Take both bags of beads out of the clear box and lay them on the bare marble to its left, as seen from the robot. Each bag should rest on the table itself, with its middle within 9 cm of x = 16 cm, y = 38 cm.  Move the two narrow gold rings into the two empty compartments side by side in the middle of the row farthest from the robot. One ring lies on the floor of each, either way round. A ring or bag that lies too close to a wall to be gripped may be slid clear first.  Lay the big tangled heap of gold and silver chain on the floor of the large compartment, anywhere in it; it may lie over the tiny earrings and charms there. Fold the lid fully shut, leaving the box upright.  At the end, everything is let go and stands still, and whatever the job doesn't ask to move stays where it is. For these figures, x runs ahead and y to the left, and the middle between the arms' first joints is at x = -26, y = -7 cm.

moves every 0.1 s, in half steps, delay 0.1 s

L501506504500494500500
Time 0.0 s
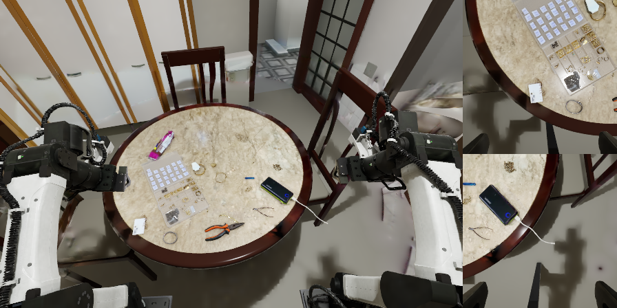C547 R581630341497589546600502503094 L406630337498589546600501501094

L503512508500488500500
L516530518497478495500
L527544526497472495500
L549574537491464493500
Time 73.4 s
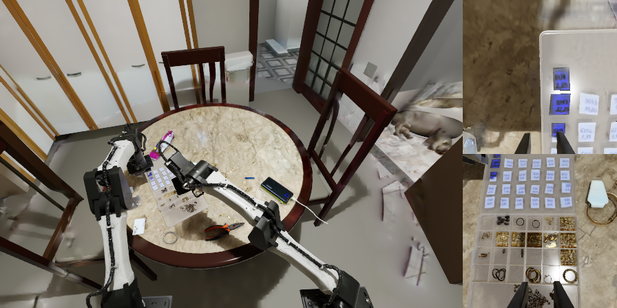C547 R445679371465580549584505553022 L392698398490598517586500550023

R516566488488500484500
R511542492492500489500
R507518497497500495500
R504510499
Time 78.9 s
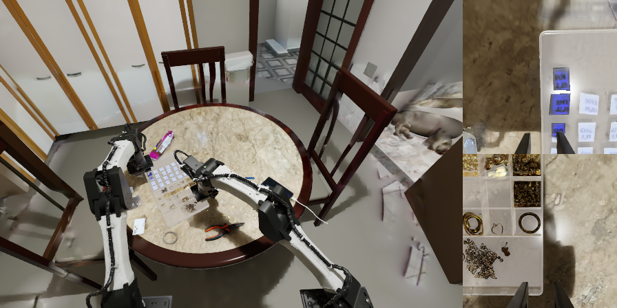C547 R464694365485595526586500552022 L392698398490598517586500550023

hold
R488496510507500507500
R477490523516502514500
R474488527525502520500
R471470532536502527500
R471442534547502535500
R462420539557502542500
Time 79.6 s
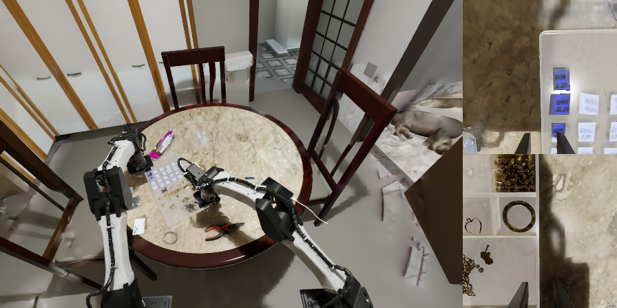C547 R466703364485595527586499551022 L392698398490598517586500550023

R463430535555502540500
R463440531553502536500
R472452524546502531500 L500508500
R479456519541502526500 L502514500498500500500
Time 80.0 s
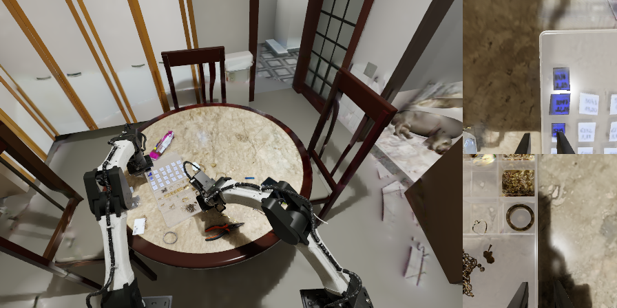C547 R466703365474587542586501551022 L392698398490598517586500550023

R486468512530502518500 L502522498496500499500
R493480505521500511500 L503530496494500499500
R495488503513500506500 L501538494492500499500
R500494502508500501500 L501544492490500499500
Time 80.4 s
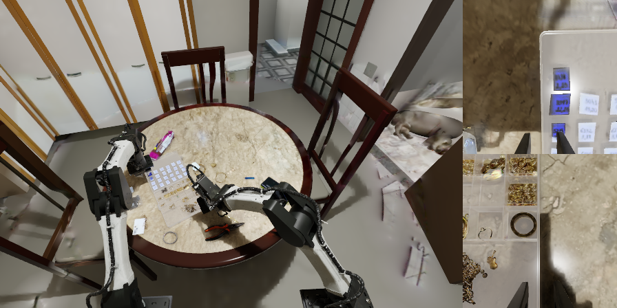C547 R465703365469581550586501551022 L392698398490598517586500550023

R500494500506502501500 L501544492490500499500
R500494500506502501500 L503544492490500499500
R500492500506502501500 L503544494490500499500
R500494500506502501500 L503544494490500499500
R500494500506502501500 L501544494492500499500
R500494500506502501500 L501542496492500499500
R500494500506502501477 L501534496494500499477
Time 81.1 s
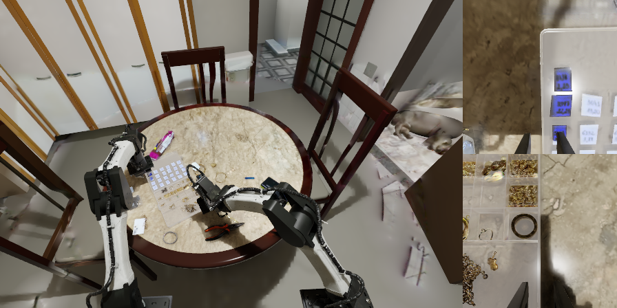C547 R465703366469580551586501551022 L392699397491598515586501550023

R502494500504500501477 L501524496494500499478
R506494501502500500494 L500508500498500500494
R506494501 L500504500
R506494501 L500504502
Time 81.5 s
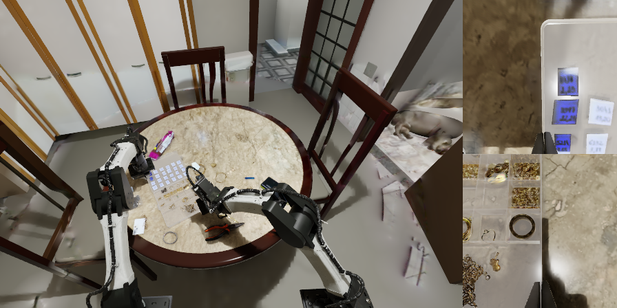C547 R464703365468579552586500551002 L392702397491599513586501550002

R506494501 L500504502
R504496501 L500504502
R504496501 L500504502
R502496498 L500504500
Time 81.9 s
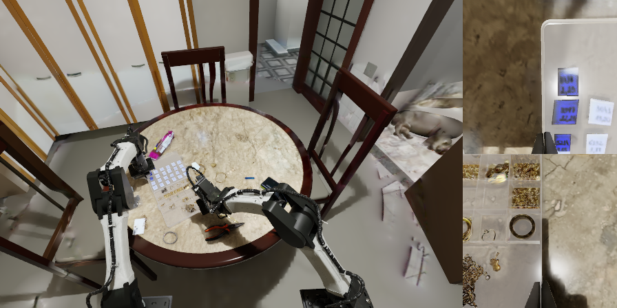C547 R465703365468579553586500551002 L392702397491599513586501550002

R502496498 L498504500
R500496498 L498504498
R500496498 L498504498
R500496498 L498504498
R500496498 L498504498
R500496498 L498504500
R500496498 L498504500
R500496498 L498504498
R500496498 L498504498
R498496498 L500506498498500500514
R498496498 L500510498498500500508
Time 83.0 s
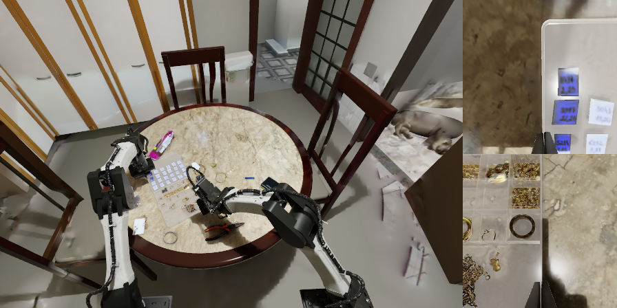C547 R465703365469579553586500551002 L392703397491599513586501550003

R498496500 L498508498
R496500501 L500504500
R494500501 L500504498
R494500501 L500504498
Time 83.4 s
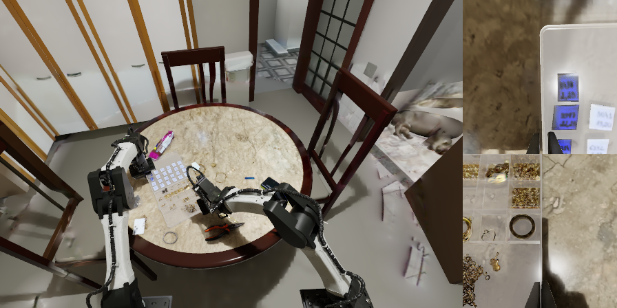C547 R465703365469580552586500552002 L392703397491599512587501550008

R496500501 L500504498498498500492
R495500503 L500504498498498500492
R495500503 L500504498
R495500503 L500504498
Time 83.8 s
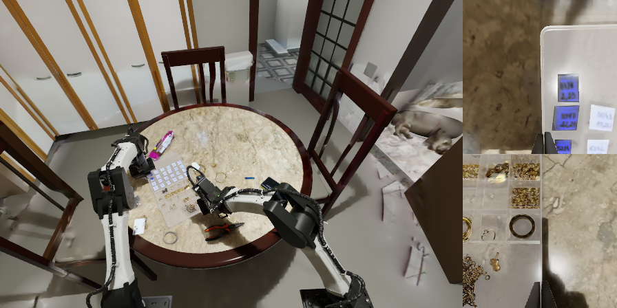C547 R465703365469580552586500551002 L392703397491599512587501550002

R496500501 L500504498
R496500501 L500504498
R495500503 L500504498
R497500504 L500504498
R497500504 L500504498
R496500501 L500504498
R496500501 L500504498
R495500503 L500504498
R497500504 L500504498
R497500504 L500504498
R496500501 L500504498
R496498501 L500504498
R496500501 L500504498
R497500504 L500504498
R497500504 L500504498
R498498502 L500504498
R496500501 L500504498
L500504498
R497498504 L500504498
L500504498
L500504498
L500504498
R496498501 L500504498
L500504498
L500504498
L500504498
L496494512514498504509
L492484527529498508500
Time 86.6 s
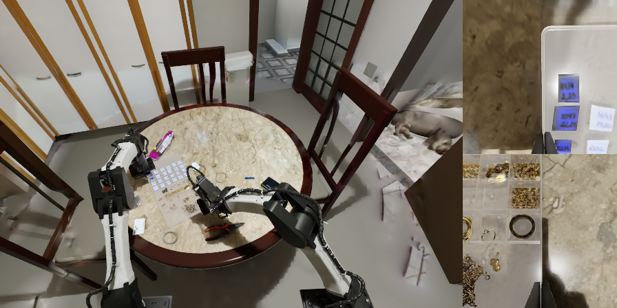C547 R465703365469580552586500552002 L392703397491599512586501551002

L492476527534498513500
L490468527534498517500
L488454531539496522500
L483438532547496527500
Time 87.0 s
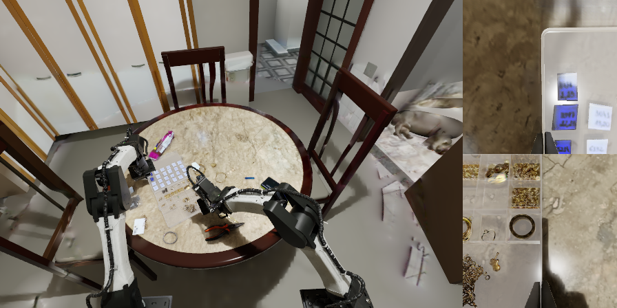C547 R465703365469580552586500552002 L392703397489597522586499551002

L484422530556494532500
L486404528562494535500
L489388523566494536500
L495374523568496536500
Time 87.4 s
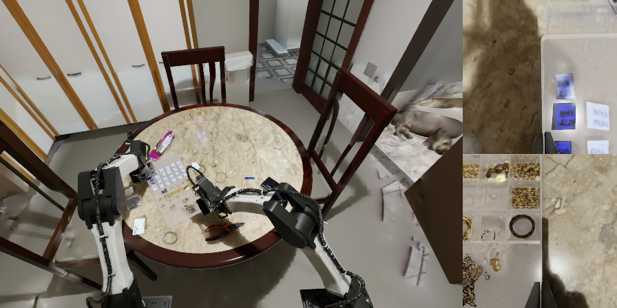C547 R465703365468579552585500553002 L391703396477590537585500552002

L503364521570498536500
R503500505 L510360518570500534500
R503498505500506500499 L515360510572500535500
R503498505500506500499 L518362503570500534500
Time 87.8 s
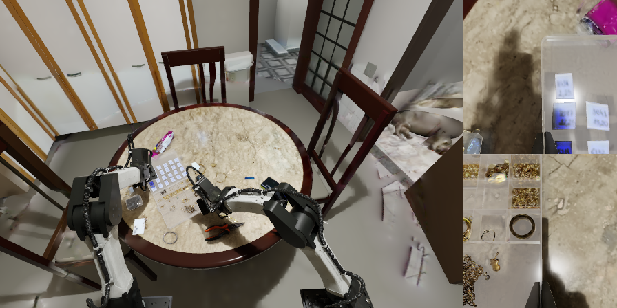C547 R465703365467580551584500554002 L391696394463574556585501553002

R503498505500506500499 L523364497570502532500
R503500505500506500499 L525368492570502532500
R504500503502506500498 L529374484570502532500
R504500503 L531378478568502532500
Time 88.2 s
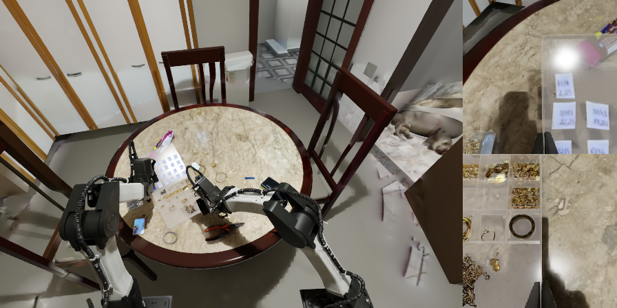C547 R465703365468580551584500554002 L393688391453551572584501554002

R503500505 L535388471564502529500
R505500505502506500498 L535398465561502527500
R505500505 L536414461553504524500
R503500505 L536430459546504521500
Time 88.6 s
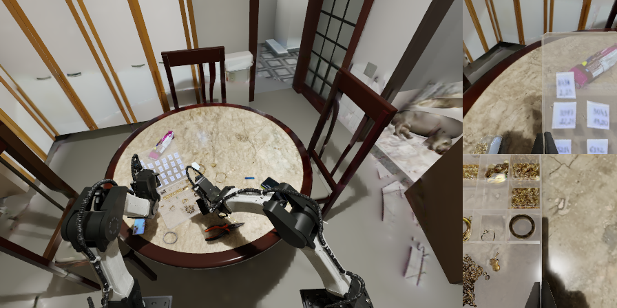C547 R464703364468580551585500553002 L396681386448525582584500554002

R504500503 L532448460536502517500
R504500503 L532462458528500514500
R504500503 L533474456519500509500
L533484454513502506500
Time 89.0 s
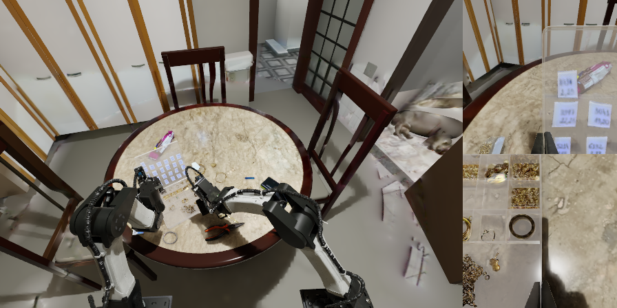C547 R464703364468580552585500552002 L400678381447509584585500553002

L531490452506502503500
L529496454
L526500457
L526502459
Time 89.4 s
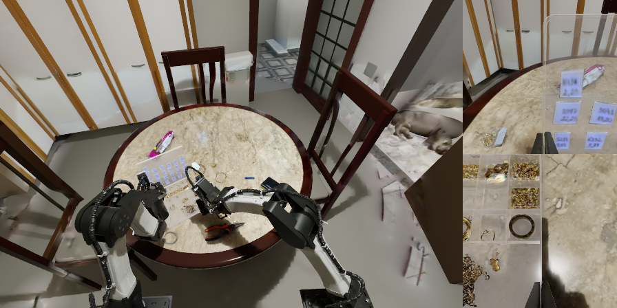C547 R465703365469579552586500552002 L404677375448504585585500553002

L521504465498502500500
L518504470
L513504478496502499500
L513504482
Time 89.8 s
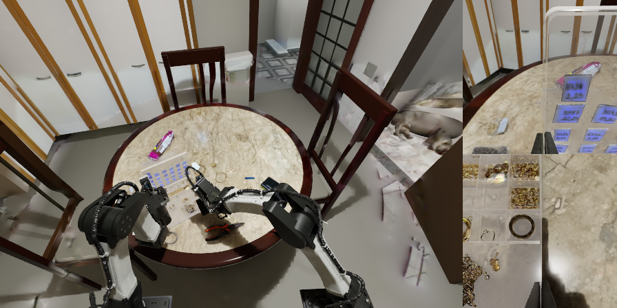C547 R465703365469579552586500551002 L407678371448504585585500552002

L510504485
L508502487
L506502489
L505502491
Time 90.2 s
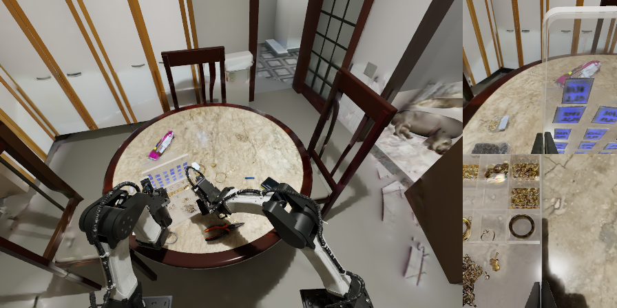C547 R465703365469579553586500551002 L408678370448504585585500552002

L505502491
L505502491
L505500493
L503500494
hold
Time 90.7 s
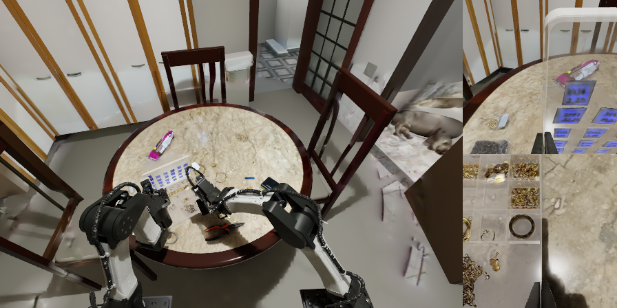C547 R465703365469579553586500551002 L408679369448505585586500552002

hold
hold
hold
hold
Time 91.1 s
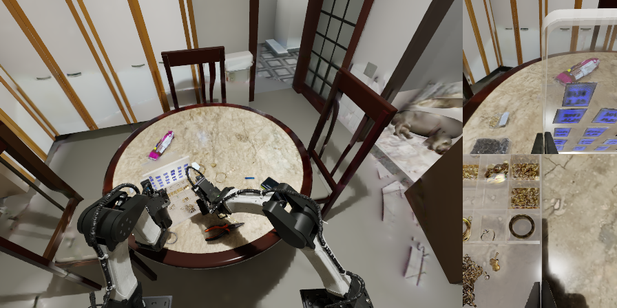C547 R465703365469579553586499551002 L409679369448506585586500552002

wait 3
R500506498496500499499 L500498502500502500490
R501512496
R501510496
R501506496
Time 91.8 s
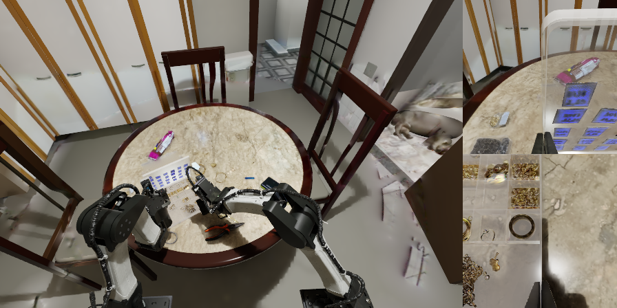C547 R465703365469579553586499552002 L409679369448506585586501552002

R501508496498498498522 L502498500500500500529
R501508496498500498523 L502498500500500500529
R503510494496500497515 L500494500502500500518
R508516489493500493500 L500482502508500499500
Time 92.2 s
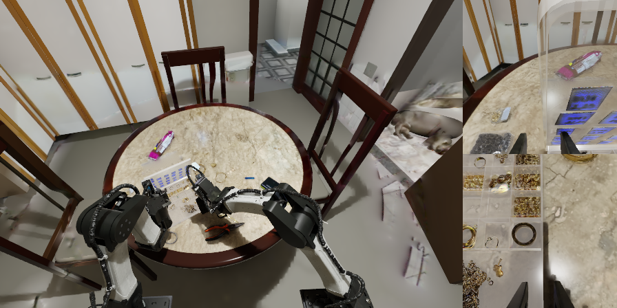C547 R464702366467577554586501551023 L408681368448509585586504552029

R510516487493498493500 L499480504510500497500
R510516489493498493500 L502480502510500497500
R515498482491498491500 L514486490501510496500
R520480477490498488500 L525490477489520494500
R529446478491496491500 L532496462481528493500
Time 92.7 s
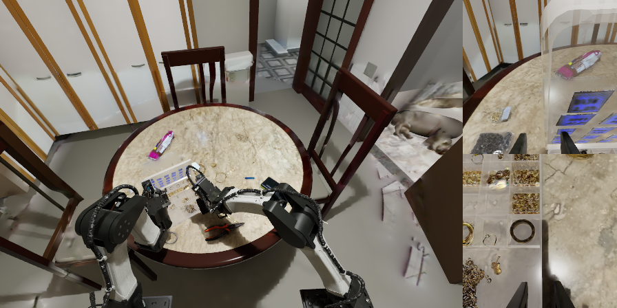C547 R465703365469579553586500551023 L409680367450510586586504550029

R533408482494494497500 L538510457471530492500
R570388490496492499500 L545540442457534492500
R605390499494490499500 L550562430445538490500
R639410500491492495536 L557578411437542487500
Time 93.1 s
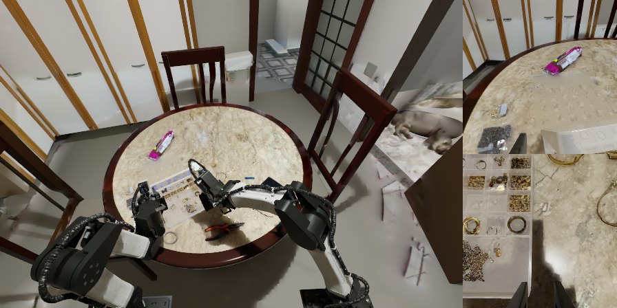C547 R471691365469580552586500552023 L413674360463517591593503537029

R650432497489492492536 L563590400432546484500
R626450492489494492518 L561594410434544484500
R600456490493496495500 L553596423439538487500
R553476485494494497500 L543606439441532491500
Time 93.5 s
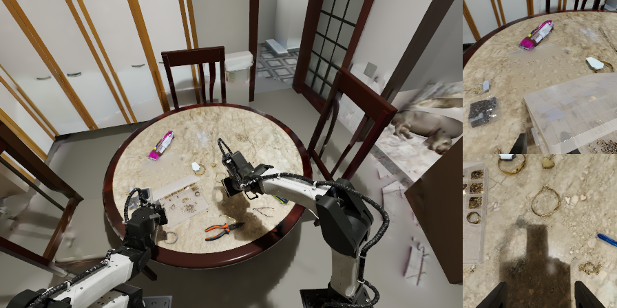C547 R494677370472581552588499548059 L421677348484536592599502516029

R523494477492490497500 L536602449445528492500
R506506473492490497500 L524584459454520493500
R502508474492490497500 L519566466462514495500
R501506476494492499500 L512558471468506497500
